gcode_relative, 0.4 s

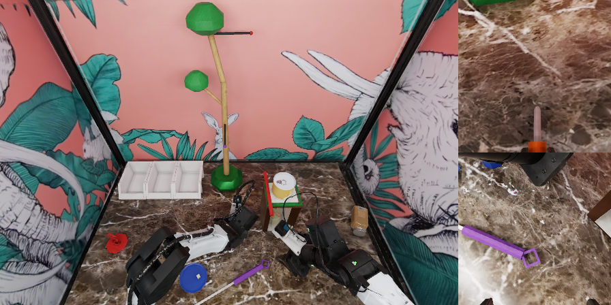R 228 -145 167, 40 49 -78, 77 -64 0, 60. L 399 8 39, 69 1 -73, -8 -99 -9, 11. Camera -48 15 882, 70 1 -71, 0 -100 -1

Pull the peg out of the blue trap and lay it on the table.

T1 G91 G1 X-0.2 Y0.4 Z-0.3 A0.0 B0.0 C0.0 S60.1
T2 G91 G1 X1.0 Y-2.7 Z-32.5 A0.7 B0.3 C0.5 S0.0
